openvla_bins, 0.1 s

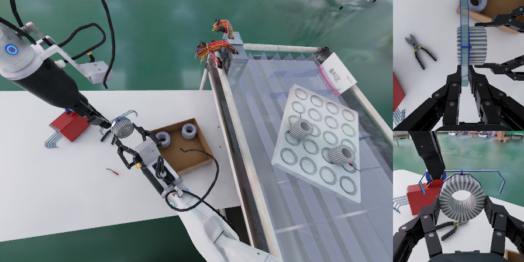R -231 0 560, -68 -65 35, 73 -54 41, 62. L -272 -22 517, 11 40 91, 68 64 -36, 10. Camera 717, 15 -47 -87

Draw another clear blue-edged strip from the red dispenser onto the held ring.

128 128 128 128 128 128 116 128 128 128 128 128 128 57
